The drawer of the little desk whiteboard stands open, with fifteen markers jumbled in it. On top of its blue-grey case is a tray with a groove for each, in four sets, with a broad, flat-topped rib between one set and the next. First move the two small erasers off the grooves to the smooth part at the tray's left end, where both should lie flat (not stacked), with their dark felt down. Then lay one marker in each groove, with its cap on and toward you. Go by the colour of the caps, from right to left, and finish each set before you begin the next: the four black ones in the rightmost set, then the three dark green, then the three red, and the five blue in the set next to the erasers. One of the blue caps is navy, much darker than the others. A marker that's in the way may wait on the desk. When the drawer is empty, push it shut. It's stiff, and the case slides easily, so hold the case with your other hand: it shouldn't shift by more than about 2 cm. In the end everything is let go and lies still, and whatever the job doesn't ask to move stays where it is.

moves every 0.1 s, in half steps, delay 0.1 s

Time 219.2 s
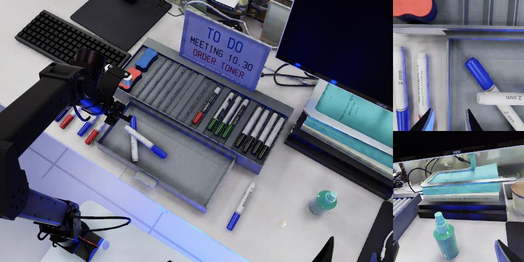C564 R578681273530508595593517469088 L444704357515596523586499449028

L463508491
L458510491
L466508492
L476506493
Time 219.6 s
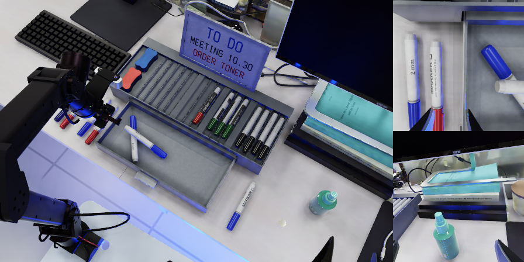C564 R578681273530508595593517469088 L438705356516596524586499449028

L478506494
L481506495
L481506495
L483506494
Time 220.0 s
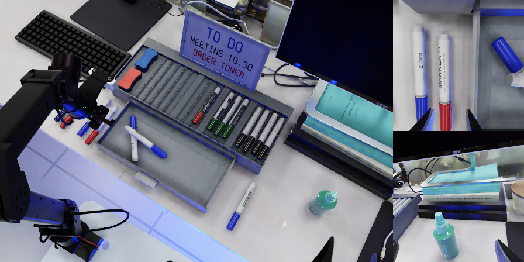C564 R578681273530508595593517469088 L435705356516596524586499448028

L480506493
L483504494
L488504495
L495502496
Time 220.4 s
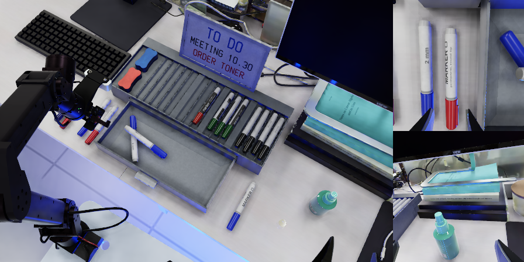C564 R578681273530508595593517469088 L433706355516596524586499448028

L497502495
L497504495
L495504496
L495502496
L496500497
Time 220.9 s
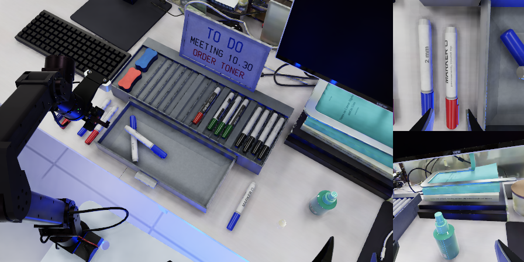C564 R578681273530508595593517469088 L432706355516596524585499448028

hold
hold
hold
hold
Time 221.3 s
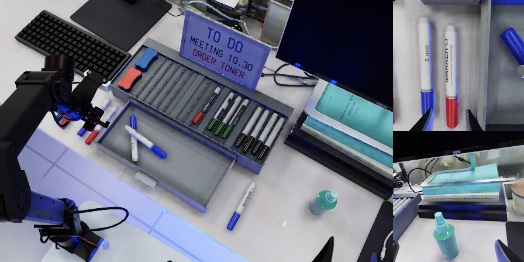C564 R578681273530508595593517469088 L432706355515596523585499448028

L507520512
L514538524
L516552530
L514554529
L510546522
